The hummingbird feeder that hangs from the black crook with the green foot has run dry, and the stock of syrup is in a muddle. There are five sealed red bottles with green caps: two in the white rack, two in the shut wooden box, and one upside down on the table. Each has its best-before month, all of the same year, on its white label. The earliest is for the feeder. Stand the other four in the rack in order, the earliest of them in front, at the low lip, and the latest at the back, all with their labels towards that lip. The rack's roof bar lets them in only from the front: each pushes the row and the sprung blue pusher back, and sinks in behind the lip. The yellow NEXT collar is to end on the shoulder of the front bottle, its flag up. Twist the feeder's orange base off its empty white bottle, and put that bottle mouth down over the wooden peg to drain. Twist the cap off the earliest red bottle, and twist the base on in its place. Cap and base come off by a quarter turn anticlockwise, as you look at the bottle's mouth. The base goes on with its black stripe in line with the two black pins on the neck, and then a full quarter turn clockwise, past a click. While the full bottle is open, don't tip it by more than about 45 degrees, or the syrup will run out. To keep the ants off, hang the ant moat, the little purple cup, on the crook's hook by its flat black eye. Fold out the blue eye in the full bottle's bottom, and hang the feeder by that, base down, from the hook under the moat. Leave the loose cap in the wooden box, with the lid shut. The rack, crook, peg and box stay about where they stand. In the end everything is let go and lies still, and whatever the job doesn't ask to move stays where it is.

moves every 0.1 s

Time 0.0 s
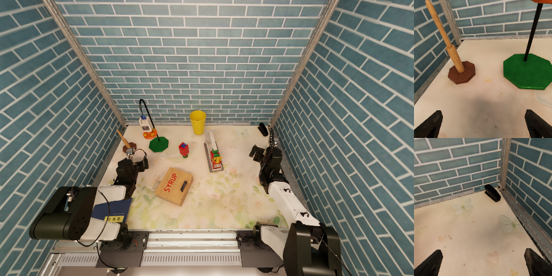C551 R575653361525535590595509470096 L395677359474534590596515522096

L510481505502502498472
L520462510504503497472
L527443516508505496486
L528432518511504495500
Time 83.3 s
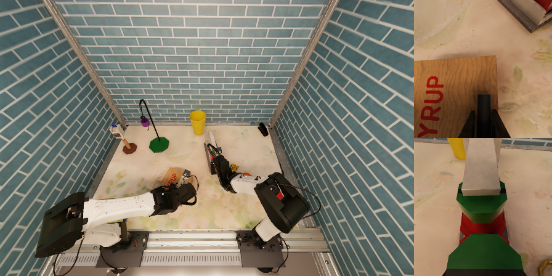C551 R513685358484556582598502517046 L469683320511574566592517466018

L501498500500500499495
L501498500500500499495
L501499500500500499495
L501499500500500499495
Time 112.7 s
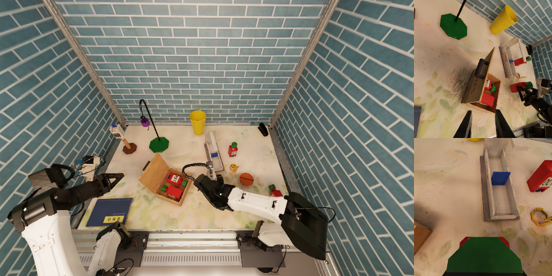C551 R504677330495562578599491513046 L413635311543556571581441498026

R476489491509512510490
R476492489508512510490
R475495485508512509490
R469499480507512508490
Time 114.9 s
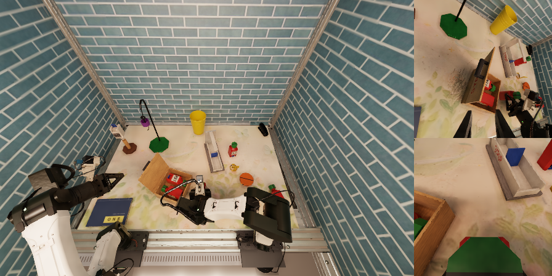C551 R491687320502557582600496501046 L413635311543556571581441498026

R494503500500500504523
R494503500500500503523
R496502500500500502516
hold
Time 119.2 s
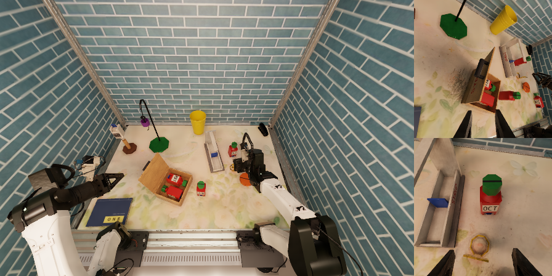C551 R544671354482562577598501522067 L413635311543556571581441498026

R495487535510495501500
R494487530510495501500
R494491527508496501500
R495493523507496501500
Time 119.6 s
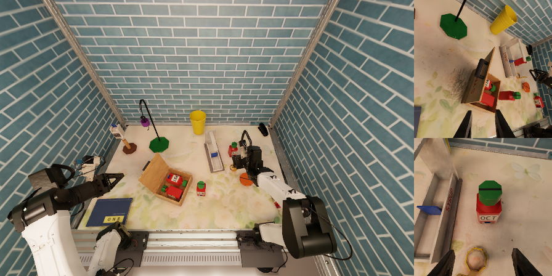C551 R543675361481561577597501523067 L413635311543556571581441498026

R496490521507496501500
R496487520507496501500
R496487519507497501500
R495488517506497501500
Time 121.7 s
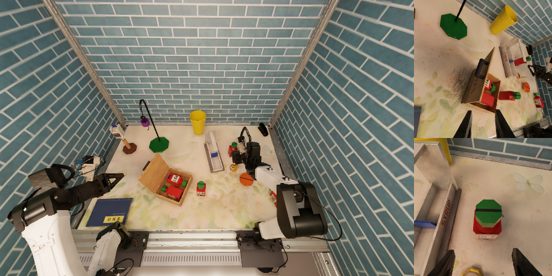C551 R543676369478558579597501526067 L413635311543556571581441498026

R496517517
R496515518
R496508519504501501500
R495508522504501501500
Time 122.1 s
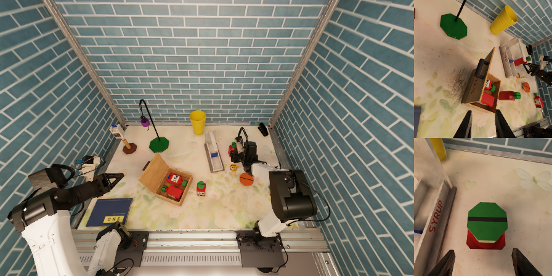C551 R542683375478559578597501526067 L413635311543556571581441498026

R496507515
R496505512
R496502512
R496505512
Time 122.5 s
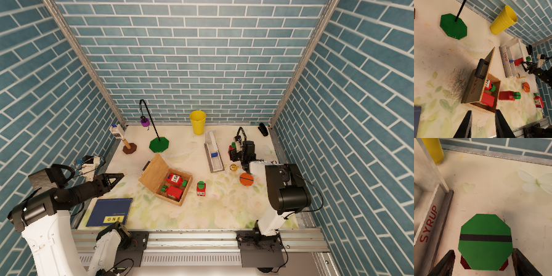C551 R541685379478557579596501526067 L413635311543556571581441498026

R497507509
R497507507
R497506507
R497505508
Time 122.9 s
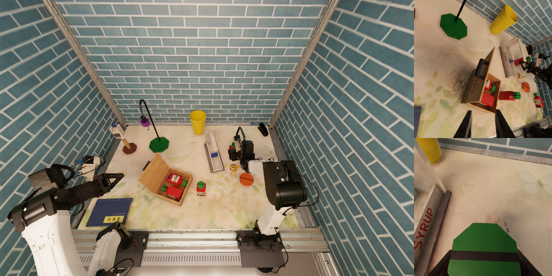C551 R541687381478557579596501526067 L413635311543556571581441498026

R497505507501502501500
R497504505
R497503502
R498501501
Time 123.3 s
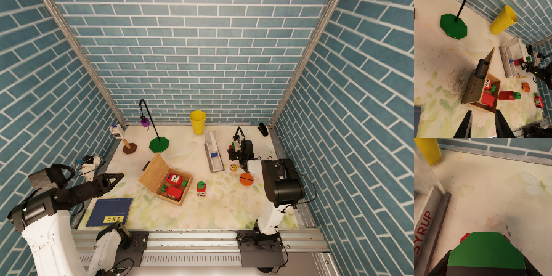C551 R540688382478557579596501527067 L413635311543556571581441498026

R499501501
R499502500
R499502500
R499502500
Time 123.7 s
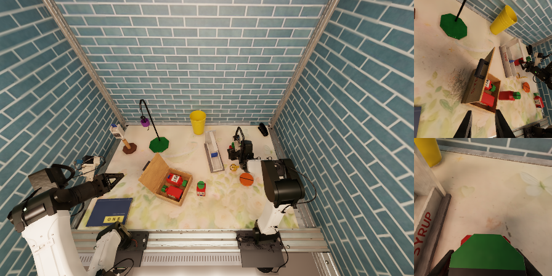C551 R540688383478556580597501526067 L413635311543556571581441498026

R499502500
R500502500
hold
R500500500500500500469
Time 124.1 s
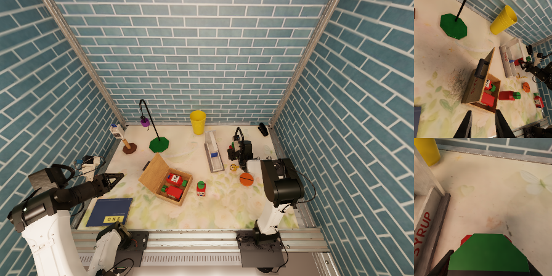C551 R540688383479557580597501525060 L413635311543556571581441498026

R500500500500500500469
R500500500500500500483
R500500500500499500492
R500500500500499500491
R500500500500499500491
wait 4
R500485500
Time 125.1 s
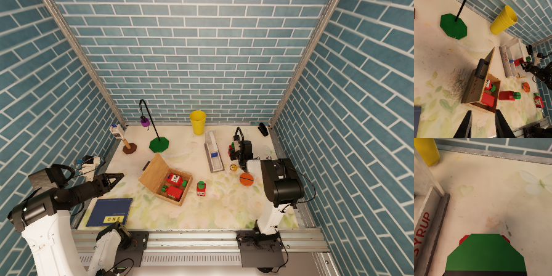C551 R540688383479557580597501525046 L413635311543556571581441498026

R499469500499500500490
R496464486497501500490
R495460472497502500490
R494464472
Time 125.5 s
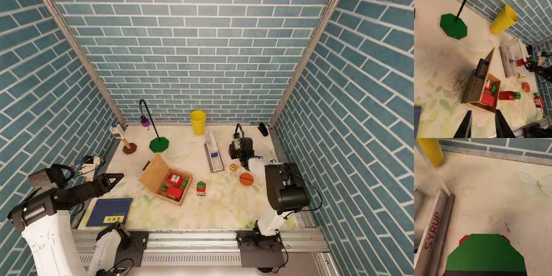C551 R539680379479559578597502525046 L413635311542556571581441498026

R491466463499502500490
R491470454496503500490
R488469445496504499490
R486463443498505499490
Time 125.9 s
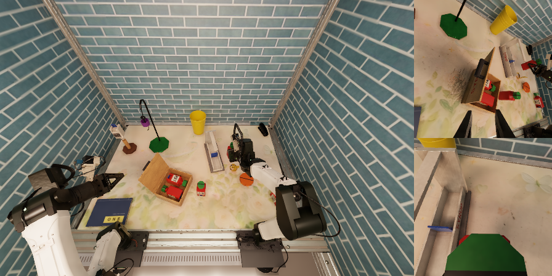C551 R534669367479561577597502525046 L413635311542556571581441498026

R488471447499506500490
R491482450498507499490
R496493456497508499490
R495501458499508499490
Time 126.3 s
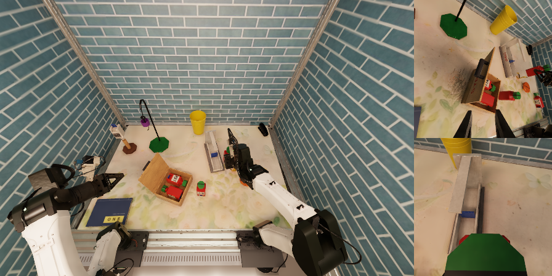C551 R527662353479561577597501525046 L413635311542556571581441498026

R493503458501509500490
R494503465503508500490
R493511475505508502490
R494517485507509503490
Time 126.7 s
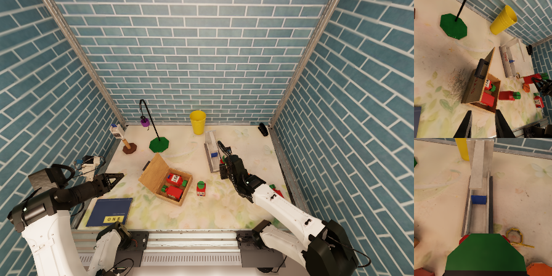C551 R521666341481561577597500524046 L413635311542556571581441498026

R493521490507509504490
R493515497508507504490
R496508504509507505490
R498504506508506505490
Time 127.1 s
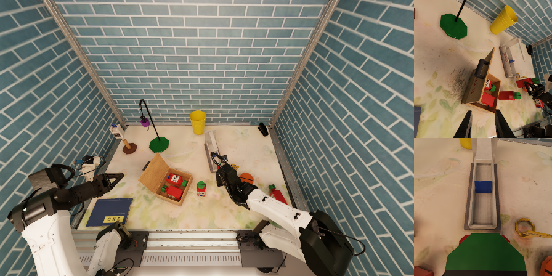C551 R518675338483561578598500521046 L413635311542556571581441498026

R498502506507505504490
R498501505507504503490
R498501503506503503490
R500501502506503503490
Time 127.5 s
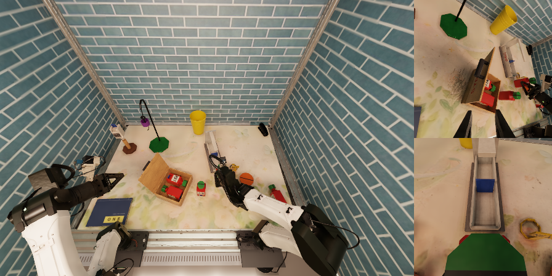C551 R517678338483559579598500521046 L413635311542556571581441498026

R501501502505503503490
R500501502505503502490
R500501501504503502490
R501498501504503502490
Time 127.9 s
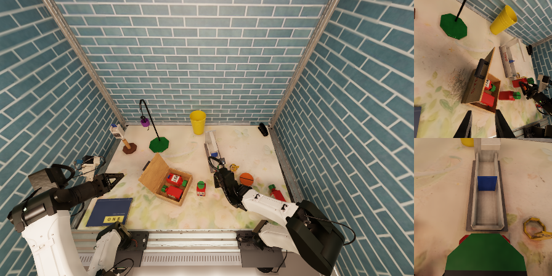C551 R516681338483559579598501521046 L413635311542556571581441498026

R503496501505503502490
R504495501505503502490
R504495501504503502490
R504495501504503501490
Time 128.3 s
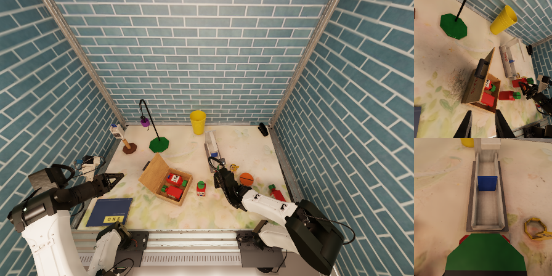C551 R516681338482558579598501521046 L413635311542556571581441498026

R503495501504503501490
R503495501503502501490
R502495501502502501490
R501495501
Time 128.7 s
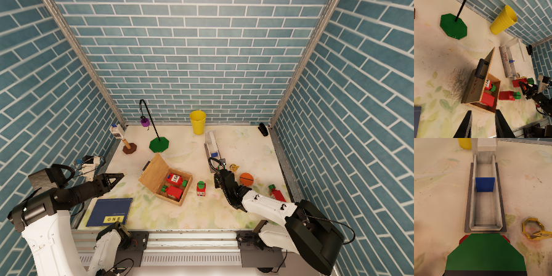C551 R517681339484557581598501519046 L413635311542556571581441498026

R501495501
R500497500
hold
hold
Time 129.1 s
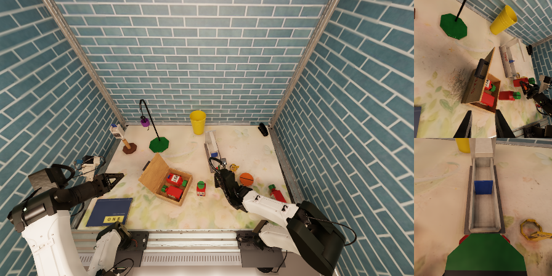C551 R517679339484556582598501518046 L413635311542556571581441498026

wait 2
R500500510
R501501520500499500490
R498500527
R494497530
R488493530501496501490
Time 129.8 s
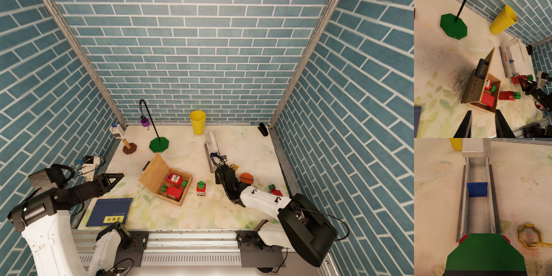C551 R518681345486557581599501516046 L413635311542556571581441498026

R486491530502495502490
R488493530501496501490
R490494530502497501490
R492494531
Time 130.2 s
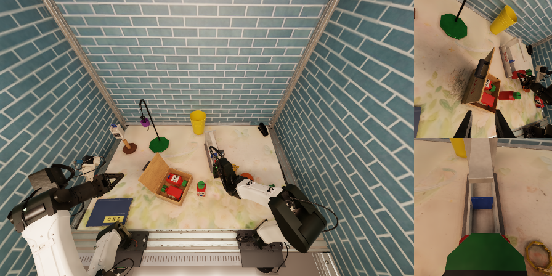C551 R515680351484557581598502518046 L413635311542556571581441498026

R492495529
R494496522
R495496515
R496497509
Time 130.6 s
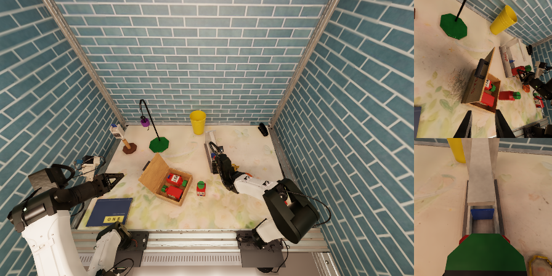C551 R514680357484556581598502518046 L413635311542556571581441498026

R495503507
R494507506
R494507505
R496508504
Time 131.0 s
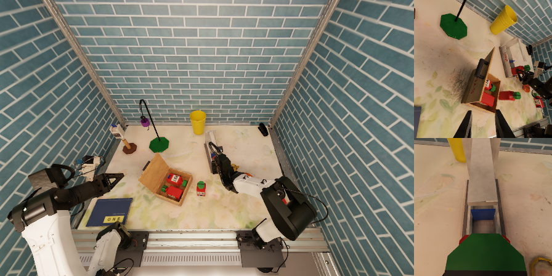C551 R514681358484556581598502518046 L413635311542556571581441498026

R498509504
R498511503
R498514502
R498515501
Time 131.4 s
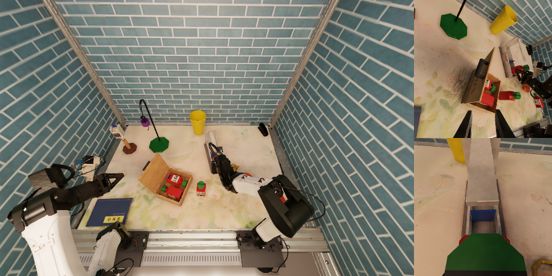C551 R514682358484555582598502518046 L413635311542556571581441498026

R498516500
R499513500
R498510500
R498507501
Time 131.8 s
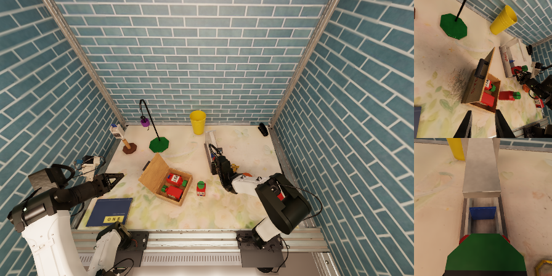C551 R514684358484555582598502518046 L413635311542556571581441498026

R498507501
R498508500498497499490
R498508500498497499490
R498506500
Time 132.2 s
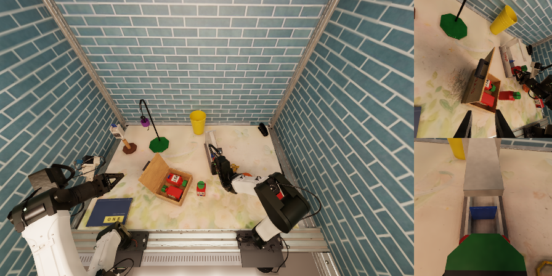C551 R514685358484555582598501519046 L413635311542556571581441498026

R498504500
R499504499
R499504499
R499504498
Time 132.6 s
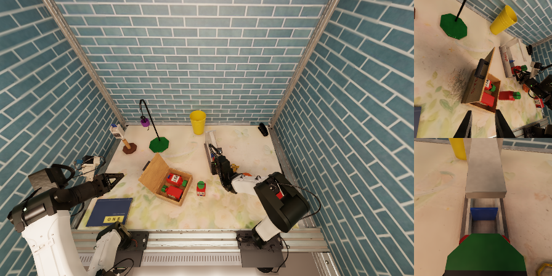C551 R513685359483555582598501520046 L413635311542556571581441498026

R499504498
R500504498
R501504498
R501504498
R500504498
R500504498
R500504498
R501504499
R501504499499500500519
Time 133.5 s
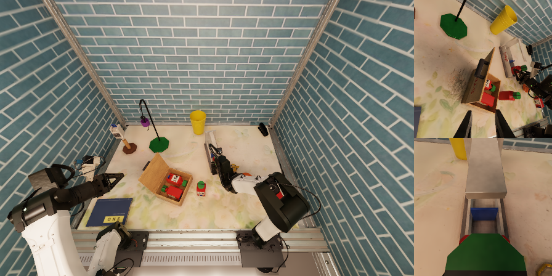C551 R513685359482555582598501520048 L413635311542556571581441498026

R500503498499500500519
R500502498499501500514
R503497500
R504495501
